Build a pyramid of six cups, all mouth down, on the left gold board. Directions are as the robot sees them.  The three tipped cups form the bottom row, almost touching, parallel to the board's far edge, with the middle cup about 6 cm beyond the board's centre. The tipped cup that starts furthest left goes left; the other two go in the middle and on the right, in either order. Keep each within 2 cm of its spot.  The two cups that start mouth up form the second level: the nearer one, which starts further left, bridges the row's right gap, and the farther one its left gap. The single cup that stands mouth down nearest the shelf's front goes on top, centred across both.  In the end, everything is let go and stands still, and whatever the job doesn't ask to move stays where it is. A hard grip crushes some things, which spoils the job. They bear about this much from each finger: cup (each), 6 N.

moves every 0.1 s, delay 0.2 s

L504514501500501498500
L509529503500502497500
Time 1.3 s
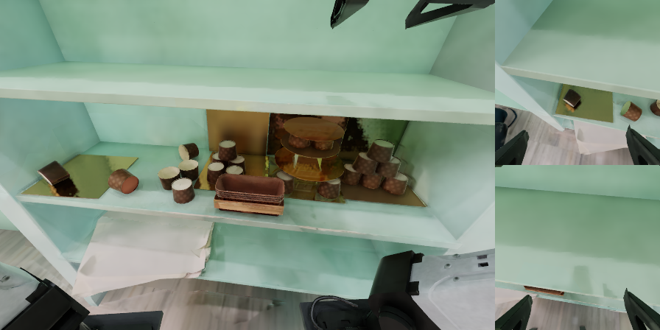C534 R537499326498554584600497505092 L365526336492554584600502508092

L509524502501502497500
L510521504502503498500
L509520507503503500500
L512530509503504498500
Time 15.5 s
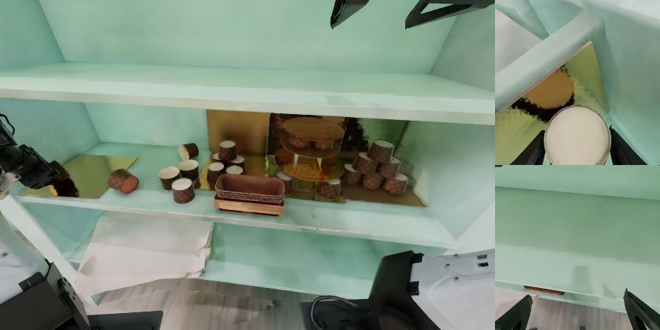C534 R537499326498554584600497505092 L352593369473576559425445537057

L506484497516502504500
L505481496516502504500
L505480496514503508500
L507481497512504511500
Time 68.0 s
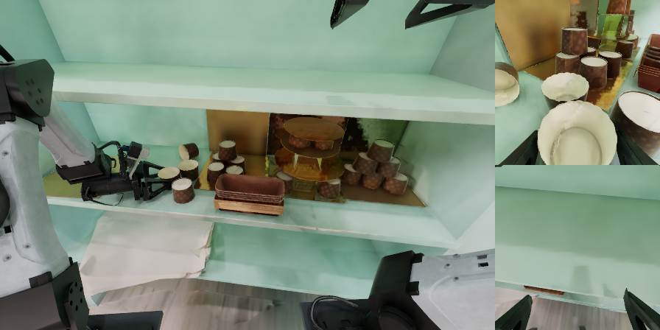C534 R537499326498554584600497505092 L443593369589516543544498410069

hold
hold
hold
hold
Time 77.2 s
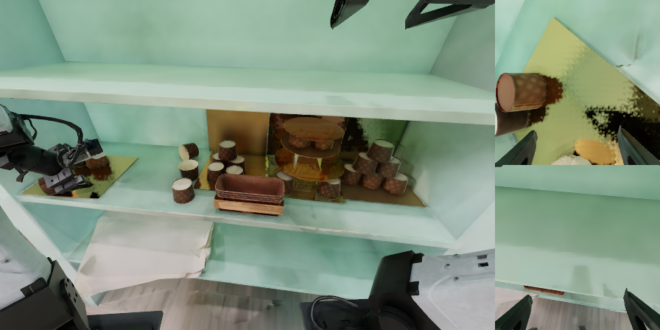C534 R537499326498554584600497505092 L384592370512573567555551434075

L556492503513511470500
L561497501509512469500
L564500501506512467500
L552502498503510474500
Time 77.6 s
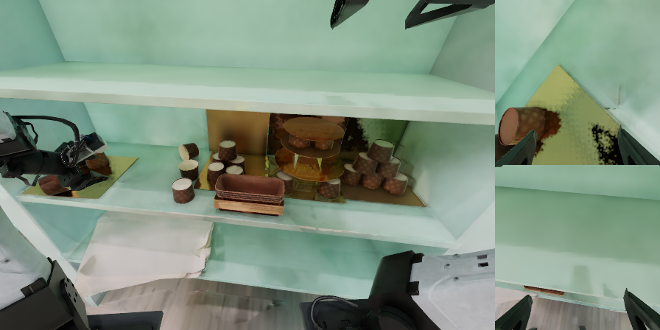C534 R537499326498554584600497505092 L395588373533558575560548436075

L550502496501510474500
L551502496500510473500
L546503495500509477500
L550503493497510475500
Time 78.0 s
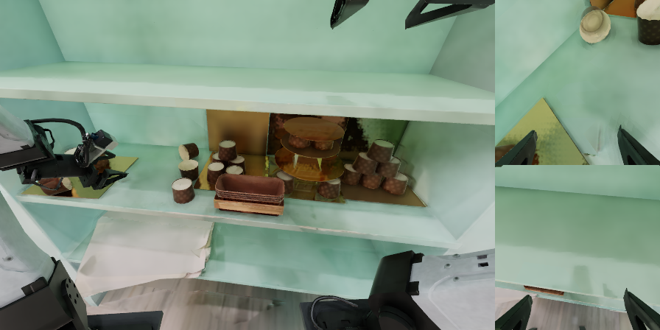C534 R537499326498554584600497505092 L407588376550546574563539433075

L551501492497512474500
L545501492497511477500
L548502490495512477500
L548500490495513477500
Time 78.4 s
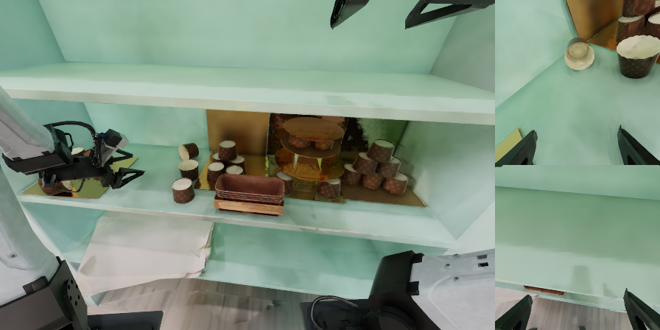C534 R537499326498554584600497505092 L420589377564535568563528427075

L544499489495512479500
L541500487494512481500
L536499487493511483500
L534500488494510485500
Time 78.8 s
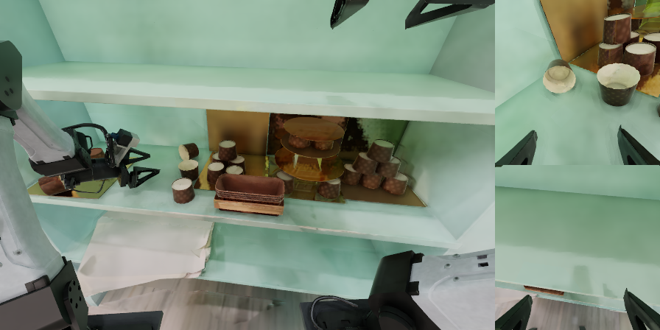C534 R537499326498554584600497505092 L430588378575526561559518421075

L530499489495509487500
L522500487495507488500
L519503486494506489500
L518504486494506491500
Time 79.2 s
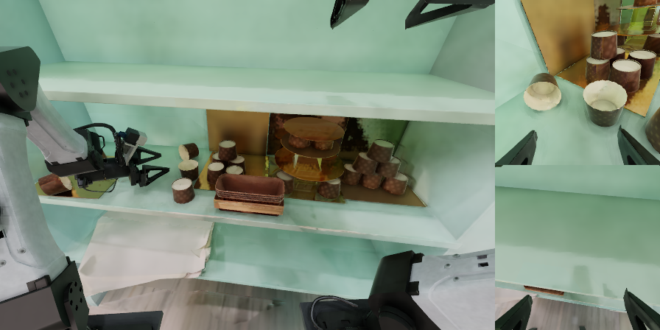C534 R537499326498554584600497505092 L438587378581520555554512417075

L520504486494506491500
L520503487495507492500
L518504487494506492500
L518504487495506492500
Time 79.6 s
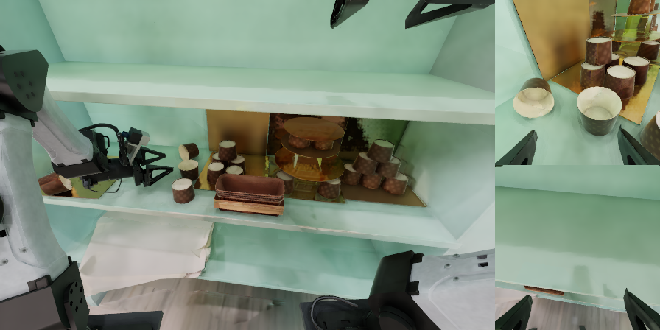C534 R537499326498554584600497505092 L441587378583517552552508415075

L514502489496505493500
L512503487495505494500
L510504487495504494500
L508502489498504496500
